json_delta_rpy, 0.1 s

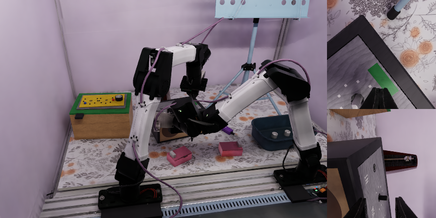R 254 137 164, 94 26 -23, 26 -7 96, 22. L 365 9 162, 31 -16 -94, -45 -89 0, 0. Camera -568 289 688, 84 -13 -52, -15 -99 1

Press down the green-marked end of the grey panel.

{"right": {"position": {"x": -0.8, "y": 0.5, "z": 0.7}, "rotation": {"roll": 0.0, "pitch": -0.2, "yaw": 0.0}, "grip": 0.22}, "left": {"position": {"x": 0.2, "y": 0.7, "z": -5.8}, "rotation": {"roll": 0.2, "pitch": 0.2, "yaw": 0.0}}}
